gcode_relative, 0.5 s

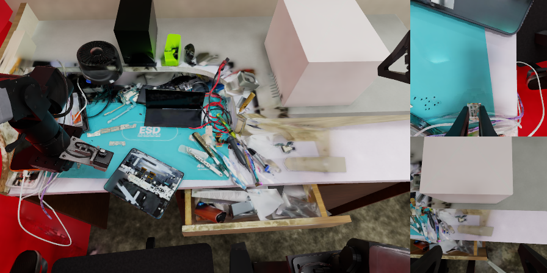R 277 -358 315, 52 -1 -86, -1 -100 0, 92. L 284 266 34, -4 3 -100, -95 30 5, 13. Camera 48 1 556, 48 -9 -87, -10 -99 5

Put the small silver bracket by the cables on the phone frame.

T2 G91 G1 X0.0 Y-0.5 Z-0.5 A0.0 B-0.1 C0.1 S0.0
